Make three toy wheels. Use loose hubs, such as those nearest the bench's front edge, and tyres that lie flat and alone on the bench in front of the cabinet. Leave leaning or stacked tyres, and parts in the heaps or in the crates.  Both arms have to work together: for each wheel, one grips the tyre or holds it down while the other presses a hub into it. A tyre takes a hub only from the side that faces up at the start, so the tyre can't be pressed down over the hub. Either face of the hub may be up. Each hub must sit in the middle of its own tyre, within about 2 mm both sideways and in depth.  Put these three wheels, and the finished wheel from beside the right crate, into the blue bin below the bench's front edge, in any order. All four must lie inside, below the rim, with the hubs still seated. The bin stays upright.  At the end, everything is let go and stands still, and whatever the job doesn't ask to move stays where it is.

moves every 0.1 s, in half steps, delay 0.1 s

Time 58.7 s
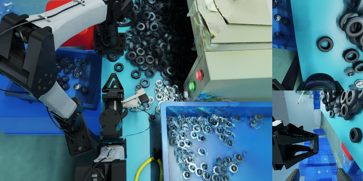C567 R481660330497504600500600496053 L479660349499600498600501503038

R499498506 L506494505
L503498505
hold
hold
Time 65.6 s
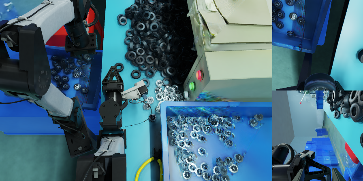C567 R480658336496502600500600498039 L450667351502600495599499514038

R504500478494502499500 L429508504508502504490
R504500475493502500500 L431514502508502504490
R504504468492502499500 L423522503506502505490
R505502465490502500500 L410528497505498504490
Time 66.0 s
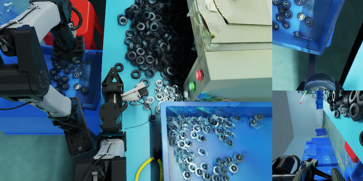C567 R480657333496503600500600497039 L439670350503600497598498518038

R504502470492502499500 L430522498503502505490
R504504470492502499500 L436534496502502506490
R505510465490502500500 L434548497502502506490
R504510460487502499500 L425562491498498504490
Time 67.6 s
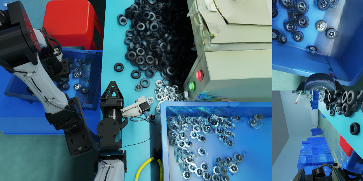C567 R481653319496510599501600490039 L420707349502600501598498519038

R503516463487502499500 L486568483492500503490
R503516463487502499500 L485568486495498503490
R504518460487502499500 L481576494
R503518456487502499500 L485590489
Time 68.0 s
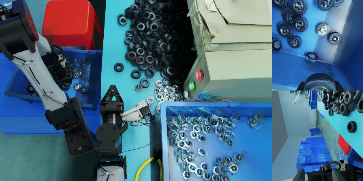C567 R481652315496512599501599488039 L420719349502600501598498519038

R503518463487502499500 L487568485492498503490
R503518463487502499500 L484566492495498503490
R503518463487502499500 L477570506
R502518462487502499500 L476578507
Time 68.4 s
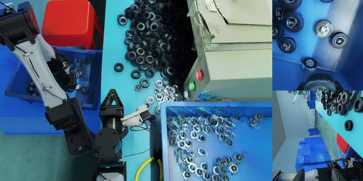C567 R482651311496514599501599486039 L422731347503600499598497519038

R503518466488502501500 L478568503
R502522469488502501500 L477558506
R502524472488502501500 L474548508502498506490
R503524473488502501500 L476540507502498506490
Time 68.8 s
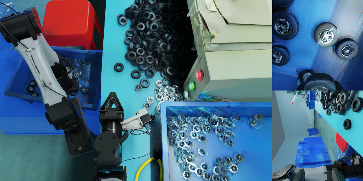C567 R482650308496515599501599485039 L422741346504600498598497519038

R502524474490502500500 L476534507502498506490
R503524476490502500500 L476532507502500506490
R503524476488502501500 L476530507500500507490
R501522477490502500500 L476528505500498507490
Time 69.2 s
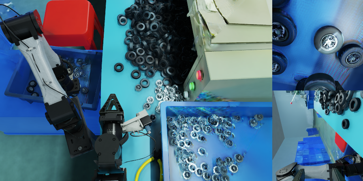C567 R482651308496516599501599484039 L422744346504600498598497519038

R501520477490502500500 L477528506502498506490
R502524479490502500500 L477528506
R502524479490502500500 L479522505
R502524479490502500500 L476516505500498507490
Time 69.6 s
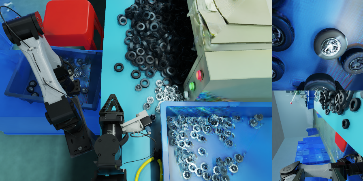C567 R482651307496516599501599484039 L422747346504600498598497519038

R503524480490502500500 L476512505500498507490
R501518487493502500500 L477512506502498506490
R500510493 L478512503
R499506496 L478512503
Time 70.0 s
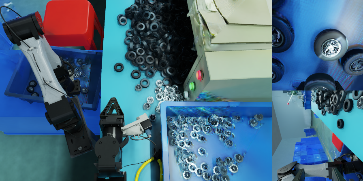C567 R482653305497520598501598481039 L421747347503600498598497519038

R498502497 L482510503
L488506501
L493502500
L496500501
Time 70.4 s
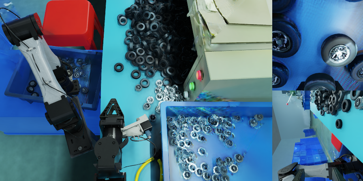C567 R482653305497520598501598480039 L419748347502600499598499520038

hold
hold
hold
hold
L502500499500500500514
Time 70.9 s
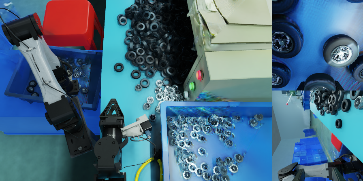C567 R482653304497520598501598480039 L419748347501600499598499520038

L502500499500500500514
L502500499500500500509
hold
hold
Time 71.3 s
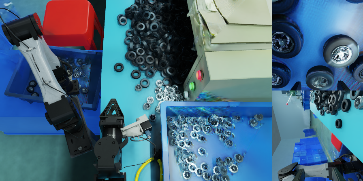C567 R482653304497520598501598480039 L419748347501600499598499520050

hold
L502468499
L502436499
L497392507
L491366519507500503500
L490358524508500504500
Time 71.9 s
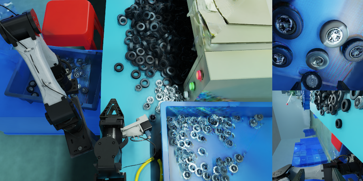C567 R482653304497520598501598480039 L420735345503600495598498520050

L491358521508500504500
L493360515508500504500
L495362513508500504500
L495364513508500504500
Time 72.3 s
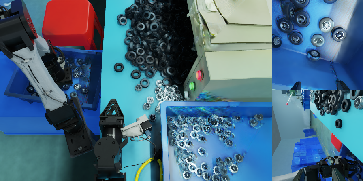C567 R482653304497520598501598480039 L419712346503600495598498520050

L493364515508500504500
L494360526512500506500
L497356534515500507500
L517362537515502507500
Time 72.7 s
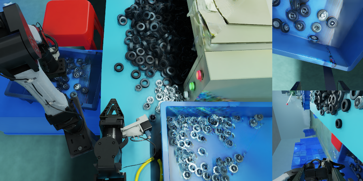C567 R482653304497520598501598480039 L420691344504600493598498520050

L532368539513502505500
L559390542513516505500
L573408541512528504500
L584436539511534502500
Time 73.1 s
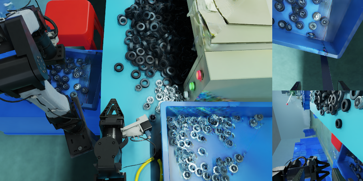C567 R482653304497520598501598480039 L428674348502600495600499510050

L584456536511532502500
L581468531510528500500
L582474523507526500500
L585476520507526500500
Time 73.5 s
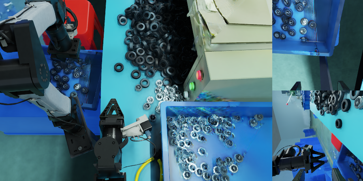C567 R482653304497520598501598480039 L442670352501600496599499490050

L590482517507526500500
L592486509504526499500
L590488503504526499500
L589490498503524498500
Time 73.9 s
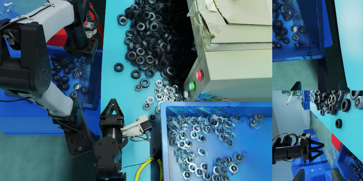C567 R482653304497520598501598480039 L456670353500600497596499472050

L586488490503524498495
L589488484502526499495
L588488479503526498500
L588490472503526498500
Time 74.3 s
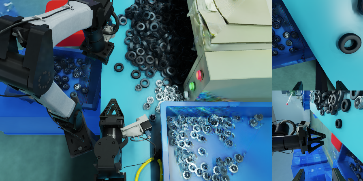C567 R482653304497520598501598480039 L472670349499600497588500453046

L583490466503524498500
L583490461502524499500
L556490475502514499500
L556488472503514498492
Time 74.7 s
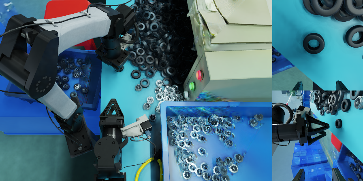C567 R482653304497520598501598480039 L482670343498600497581500442046

L563488465503516498492
L576488456502524496500
L555488471502514496500
L549492475502514496495
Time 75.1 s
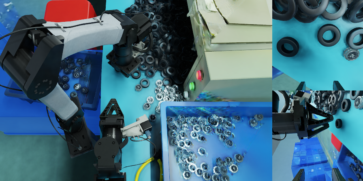C567 R482653304497520598501598480039 L491670337498600497573500432039

L550496474502518496495
L555496474502520496500
L547494479502518496500
L538500485502510496500
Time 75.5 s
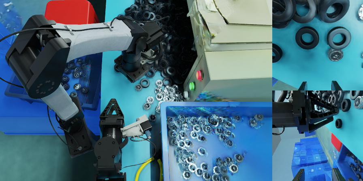C567 R482653304497520598501598480039 L497671332497600497566500425034

L532504490502504496500
L527506490
L523506491
L520506491
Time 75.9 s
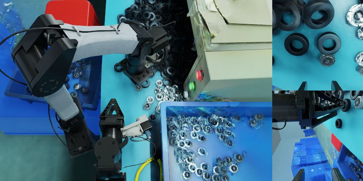C567 R482653304497520598501598480039 L499673332498600498565500424034

L516508488
L515510487
L512508486
L505506487
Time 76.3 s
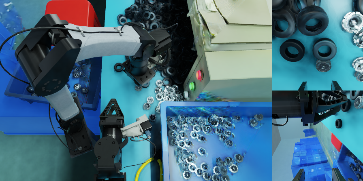C567 R482653304497520598501598480039 L502674331499600499565500424034

L504502488
L502502489
L502502489
L502502489
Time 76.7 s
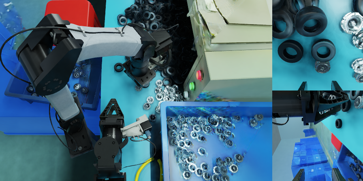C567 R482653304497520598501598480039 L502675331499600499565500424034

L501502492
L500502493
L499502496
hold
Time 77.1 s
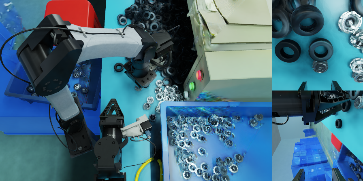C567 R482653304497520598501598480039 L502675330498600499565500424034

hold
hold
L499514498
L500526497
L498530497
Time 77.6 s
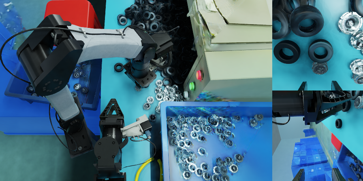C567 R482653304497520598501598480039 L503677330499600499565500424034

L497526495
L498520497498500501495
L499518498500500500495
L499520498
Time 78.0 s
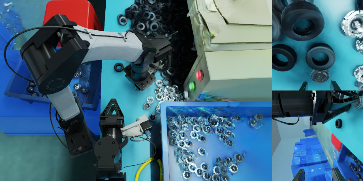C567 R482653304497520598501598480039 L502680330499600499565500424030

L499514498
L496514498
L500516500
L499514498
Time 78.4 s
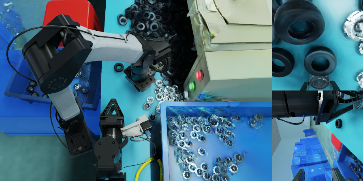C567 R482653304497520598501598480039 L502683330500600499565500424030

L497510500
L497504500
hold
hold
L500502500498502501484
